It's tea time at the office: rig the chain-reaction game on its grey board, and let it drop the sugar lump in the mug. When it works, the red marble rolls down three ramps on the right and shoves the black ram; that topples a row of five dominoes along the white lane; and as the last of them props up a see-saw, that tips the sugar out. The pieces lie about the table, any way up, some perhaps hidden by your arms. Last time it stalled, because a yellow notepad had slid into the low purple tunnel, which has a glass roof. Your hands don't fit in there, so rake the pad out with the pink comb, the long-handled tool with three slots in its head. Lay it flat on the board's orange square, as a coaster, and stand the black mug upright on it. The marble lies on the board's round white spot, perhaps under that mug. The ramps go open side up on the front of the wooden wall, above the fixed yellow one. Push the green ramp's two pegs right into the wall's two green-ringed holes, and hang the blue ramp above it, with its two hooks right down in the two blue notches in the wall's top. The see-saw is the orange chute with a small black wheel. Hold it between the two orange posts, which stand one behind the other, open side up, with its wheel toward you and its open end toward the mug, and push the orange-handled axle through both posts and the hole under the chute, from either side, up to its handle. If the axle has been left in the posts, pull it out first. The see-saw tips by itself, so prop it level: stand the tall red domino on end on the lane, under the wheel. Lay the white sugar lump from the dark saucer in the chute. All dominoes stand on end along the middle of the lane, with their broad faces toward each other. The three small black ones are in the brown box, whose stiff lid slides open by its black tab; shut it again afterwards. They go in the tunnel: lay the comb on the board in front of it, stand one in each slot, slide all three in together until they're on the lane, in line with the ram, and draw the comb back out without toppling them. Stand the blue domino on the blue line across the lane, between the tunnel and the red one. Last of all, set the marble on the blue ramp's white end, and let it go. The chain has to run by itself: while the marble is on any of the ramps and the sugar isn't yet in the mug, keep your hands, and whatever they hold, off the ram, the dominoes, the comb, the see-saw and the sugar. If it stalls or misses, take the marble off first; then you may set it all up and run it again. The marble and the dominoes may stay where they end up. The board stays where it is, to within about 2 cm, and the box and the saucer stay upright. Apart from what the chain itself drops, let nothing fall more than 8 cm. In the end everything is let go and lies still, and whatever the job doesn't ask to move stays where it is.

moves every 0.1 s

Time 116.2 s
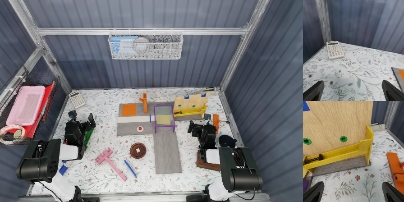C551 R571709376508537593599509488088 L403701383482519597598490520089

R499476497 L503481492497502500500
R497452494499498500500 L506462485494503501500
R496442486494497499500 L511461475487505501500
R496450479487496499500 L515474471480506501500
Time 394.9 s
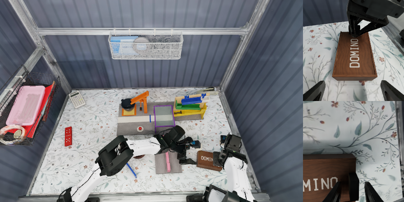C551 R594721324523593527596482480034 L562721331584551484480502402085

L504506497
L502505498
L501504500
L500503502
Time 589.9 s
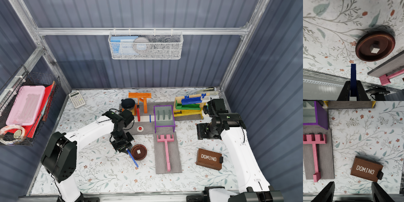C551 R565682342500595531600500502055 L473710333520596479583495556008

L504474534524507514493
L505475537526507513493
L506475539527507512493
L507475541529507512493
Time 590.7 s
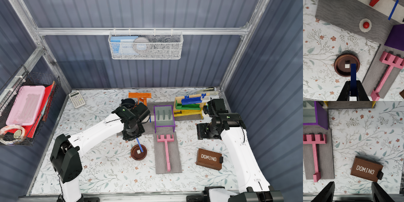C551 R565682342500595531600500502055 L482698350502597523592490537008

L515476552533508511493
L512481549532508512493
L511485547531508513493
L511485547531507513493
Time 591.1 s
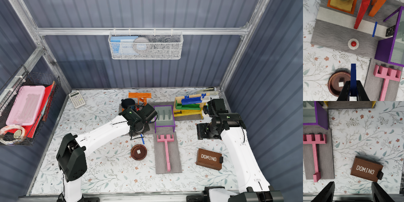C551 R565682342500595531600500502055 L486697359495589545596492526008

L512485547532507513493
L512487547532506513493
L512487547532506513493
L514487547532505511493
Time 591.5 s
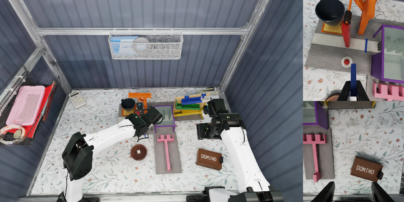C551 R565682342500595531600500502055 L491699369491576564599498516008

L515487546532505510493
L515487545530505508493
L515486542527505506493
L513483538523504503493
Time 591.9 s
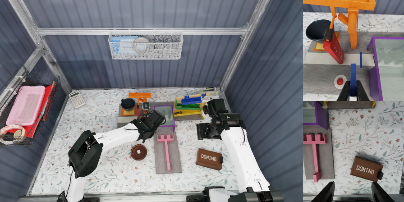C551 R565682342500595531600500502055 L496703378492562578600504507008

L510483532519502501493
L507484527515501500493
L504487523512499499493
L501489521510498499493
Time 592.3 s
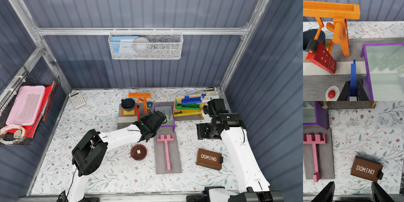C551 R565682342500595531600500502055 L500703382496556583600504502008

L499490520509497499493
L499489520509497499493
L499488520509497498493
L499486520509497498493
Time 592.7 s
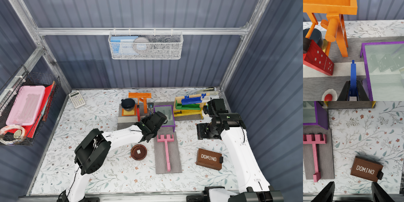C551 R565682342500595531600500502055 L501706384496555583600505501008

L498483519509497498493
L498481517509497498493
L497479516509497497493
L497479515508497497493
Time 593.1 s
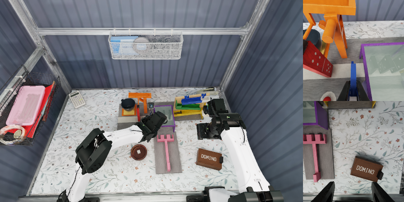C551 R565682342500595531600500502055 L501707385497554584600504501008

L497480514508497498493
L496481514507497498493
L496481514507497498493
L496481513507496498493
L496481513507496498493
L496481513507496498493
L496481513507497498493
L496481513507497498493
L497482513507497498493
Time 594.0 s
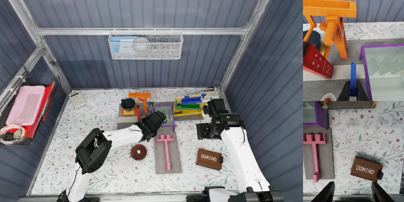C551 R565682342500595531600500502055 L501706385497553585600504501008

L497483511507497498493
L498483511506497498493
L497483510506497498493
L497484510506497499493
L497484510506497499493
L497484510506497499493
L497484510506497499493
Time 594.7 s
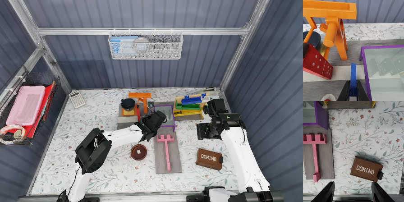C551 R565682342500595531600500502055 L501706386497553585600504501008

L497484510506497499493
L498485509505497498493
L499489506504498498493
L499494503
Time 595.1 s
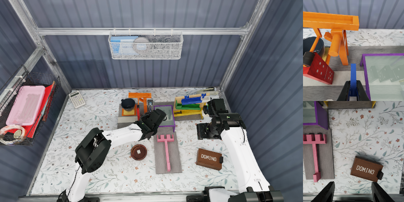C551 R565682342500595531600500502055 L500702388495549587600502504008

L500498501
hold
hold
hold
L500504507
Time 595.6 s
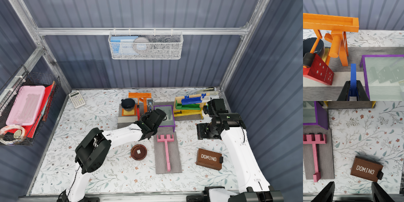C551 R565682342500595531600500502055 L500702388495548587600502504008

L500507512
L500507512
L501509512
L502508509499501499493
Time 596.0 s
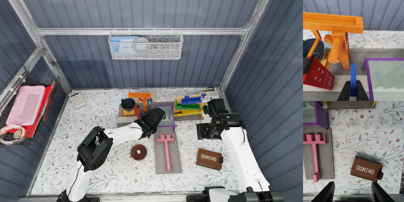C551 R565682342500595531600500502055 L499704392494548587600503506008

L504507509
L504507508499501498493
L504509505
L504510502
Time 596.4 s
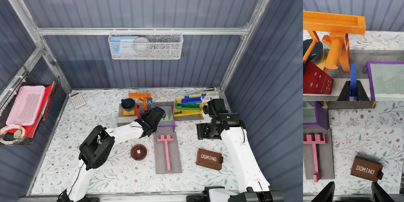C551 R565682342500595531600500502055 L499706394492548588600503507008

L504512499
L503511499
L503512498498502500493
L502513497497502500493
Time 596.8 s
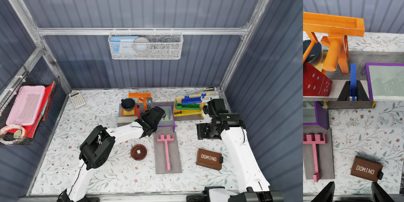C551 R565682342500595531600500502055 L499706395493546588600501507008

L501513497497502501493
L501512497497502500493
L501511497497502500493
L501511497497502500493
L501511497497502500493
L501511497497502500493
L501511497497502500493
L501511497497502500493
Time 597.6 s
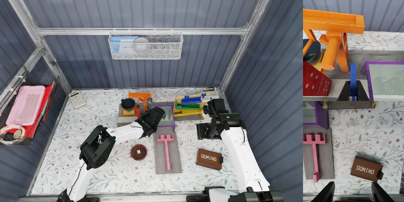C551 R565682342500595531600500502055 L500707395494547588600501506008

L501510497497502501493
L500506498
L500503499
L500502499
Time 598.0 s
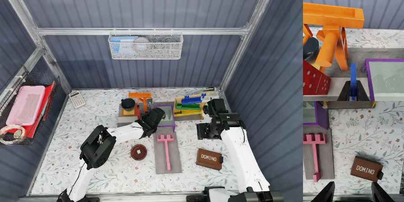C551 R565682342500595531600500502055 L500708395495549587600502505008

L500502499
L500502498
L499502499
L499502499
L500502499
L500502498
L500502499
L499502499
L500502499499500500540
L500502498499500500540
L499502499499500500533
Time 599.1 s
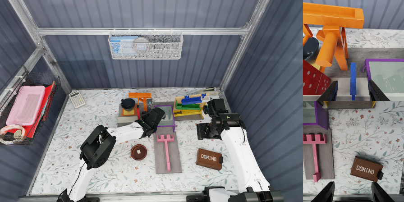C551 R565682342500595531600500502055 L500708395495549587600502505047

L500502499499500500505
L500502499
L500502498
L500502498
L500502498
L499491487500499500500
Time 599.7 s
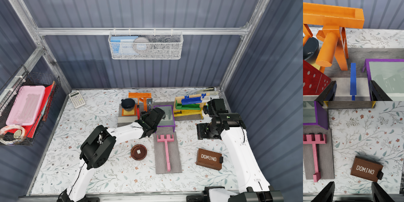C551 R565682342500595531600500502055 L500708394494549587600502505050

L499479474501498500500
L498476466
L497470463501497500500
L500465460501498498500
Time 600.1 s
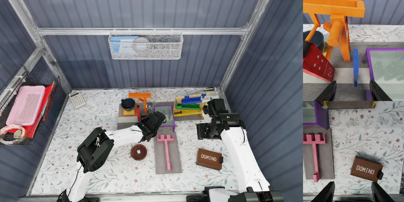C551 R565682342500595531600500502055 L499707386493550586600503506050

L499464457500498497500
L497470464500498497500
L493481463496497497500
L487493461492496497500
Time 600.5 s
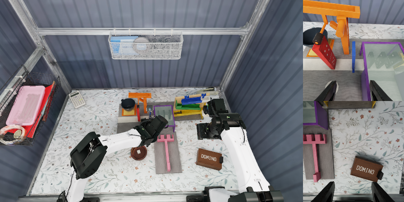C551 R565682342500595531600500502055 L500702376495553585600501506050

L483502454488496498500
L487500461490497498500
L488499459490497496494
L486500457488497496494
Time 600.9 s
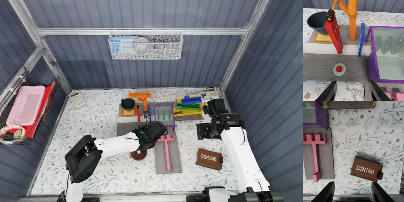C551 R565682342500595531600500502055 L495706366492561578600501509047

L482502451486496496500
L487498461489497497500
L486499460488496496495
L484503458487495497495
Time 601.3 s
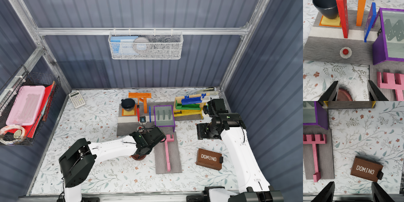C551 R565682342500595531600500502055 L492708356491570571599500512042

L481505451485494497500
L484508449484496497500
L487510453485497498500
L489510459486498498500
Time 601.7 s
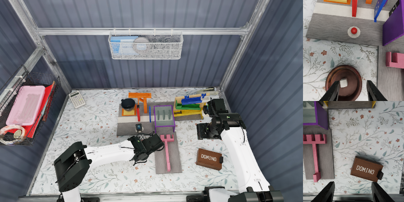C551 R565682342500595531600500502055 L488713343491580560599500516041

L491507467489498499500
L491506477492498499500
L491504485494498499500
L491504490496498500500
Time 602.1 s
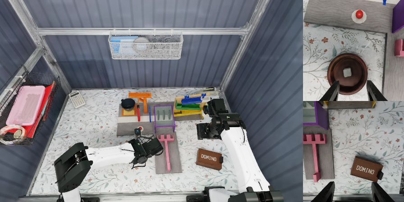C551 R565682342500595531600500502055 L487717338490584553598501517041

L493502493497498500500
L494502494497499500500
L493504495497499500500
L491506496497498501500
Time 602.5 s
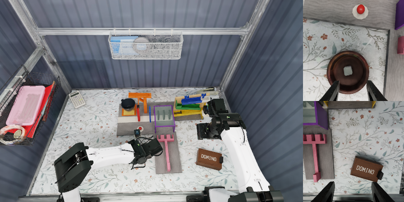C551 R565682342500595531600500502055 L486719337491586551598500518041

L491506497497498501500
L492503497498498501500
L493503496
L493502496
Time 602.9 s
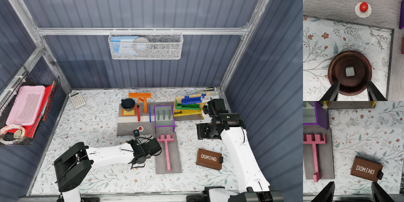C551 R565682342500595531600500502055 L485720338490586550598500519041

L494501496
L493501496498499502500
L493501496498499503500
L493501496498499503500
L493501496
L494500497
L494500497
L494500497
L494500497
L494500497
L494507498498492502500
L493513499498484502500
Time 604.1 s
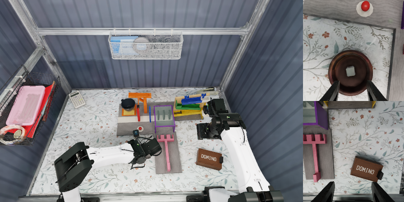C551 R565682342500595531600500502055 L485721337488587549598501522041

L495517502499484502500
L496513504500487501500
L496508504501491500500
L498504505502494500500
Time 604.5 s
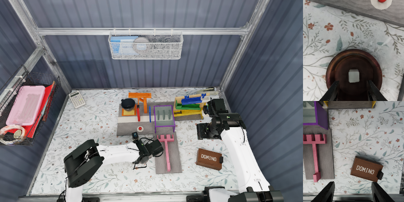C551 R565682342500595531600500502055 L484727337482587545594503533041

L499501505502496500500
L500501506502497500500
L500501507
L500502508
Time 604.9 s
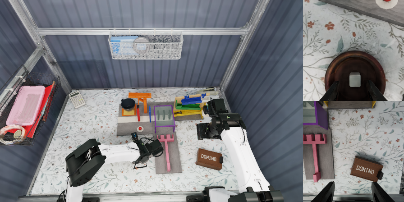C551 R565682342500595531600500502055 L483729338481588544594503535041

L500503508
L500501506
L500500504
L499499503
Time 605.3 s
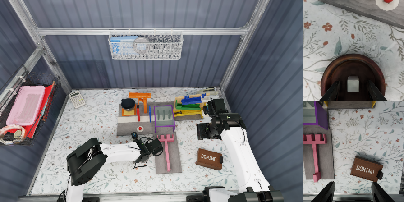C551 R565682342500595531600500502055 L484730339481587545593501536041

L499499502
L498499502
L498499501
L498499501
L498499501
L498499501
L498499501
L498499501
L498498501
L498498501
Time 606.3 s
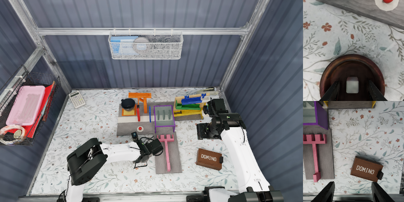C551 R565682342500595531600500502055 L484730340481587545593501536041

L498498501
L498498501501501501495
L499498500501501501495
L499498500500501501494
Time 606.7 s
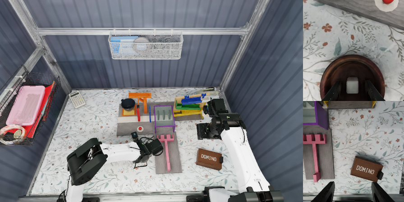C551 R565682342500595531600500502055 L484730340481587545593501536036

L499498500500500501494
L499498500500500501494
L499498500500501501494
L499498501500501501494
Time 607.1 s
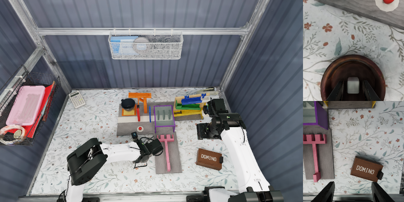C551 R565682342500595531600500502055 L484730340481587545593502536027

L499498501501500501494
L499498501501500501494
L499498501501500501494
L500498500500500500494
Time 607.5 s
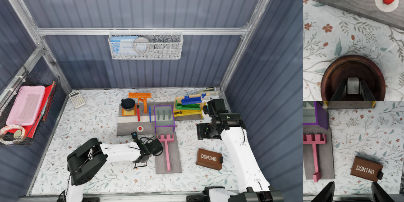C551 R565682342500595531600500502055 L483730340481587546593502536020

L500498500500501500494
L500499500500501500494
L500499500500500500494
L500499500500500500495
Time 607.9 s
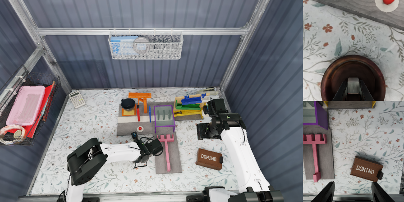C551 R565682342500595531600500502055 L483730340481587546593502536016

L500499500500500500495
L497484500501502502507
L494469499501503503500
L496454508503504502500
